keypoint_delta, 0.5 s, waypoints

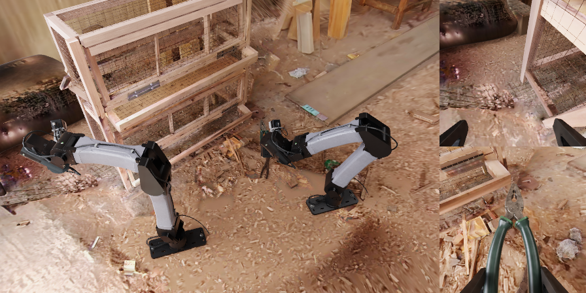R 196 975 968, -20 49 85, 98 10 18, 55. L -497 802 765, -24 55 80, 95 -2 30, 92. Camera 1102, 0 72 70, 100 0 0

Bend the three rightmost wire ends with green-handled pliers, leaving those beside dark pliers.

R505516475639530507557518461
